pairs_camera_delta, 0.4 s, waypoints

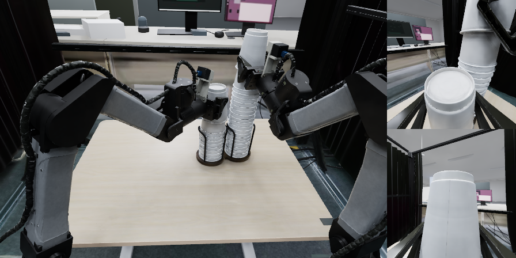R 176 -209 698, -29 -84 46, 94 -15 31, 83. L 70 -101 744, 62 -39 68, 78 34 -52, 71. Camera 571, 2 -83 -56

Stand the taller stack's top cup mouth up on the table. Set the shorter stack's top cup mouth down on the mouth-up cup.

R: position x=+4 y=-63 z=-40 rotation rx=-0.8 ry=-0.3 rz=-0.2 grip=-2 | L: position x=-2 y=-77 z=-54 rotation rx=+1.1 ry=+0.4 rz=-0.6 grip=-2
